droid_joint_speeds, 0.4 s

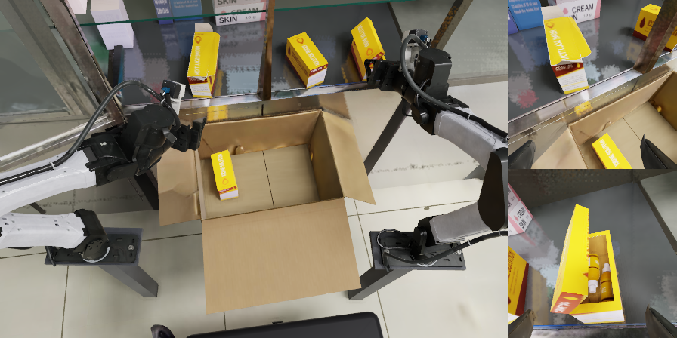R joints 10 81 48 9 -5 14, 428 -308 210, 88 25 -39, 16 -95 -26, 90. L joints -55 61 43 -14 -29 -18, 254 175 224, 82 -34 -46, -37 -93 3, 85. Camera -257 23 976, 45 -1 -89, 1 -100 1

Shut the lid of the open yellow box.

[0.00, 0.00, 0.01, -0.01, 0.01, -0.01, 0.01, 0.00, 0.00, 0.00, 0.00, 0.00, 0.00, 0.06]
